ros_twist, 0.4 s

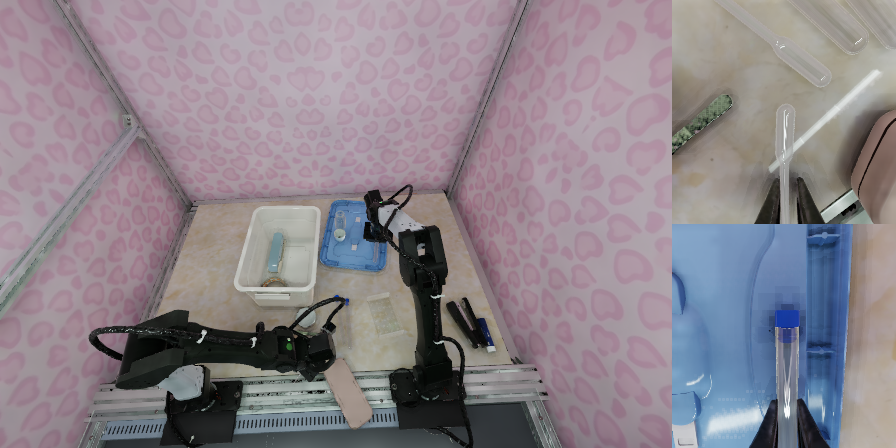R 486 -230 29, 25 -6 -97, -20 -98 1, 15. L 81 11 17, 19 -17 -97, -69 -72 -1, 13. Camera -136 -77 896, 63 0 -77, -4 -100 -3

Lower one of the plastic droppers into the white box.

right_twist: {linear: {x: -0.002, y: 0.000, z: -0.001}, angular: {x: 0.02, y: 0.02, z: 0.00}}
right_gripper: {position: 0.028}
left_twist: {linear: {x: 0.000, y: 0.000, z: -0.001}, angular: {x: 0.00, y: 0.00, z: 0.00}}
left_gripper: {position: 0.000}
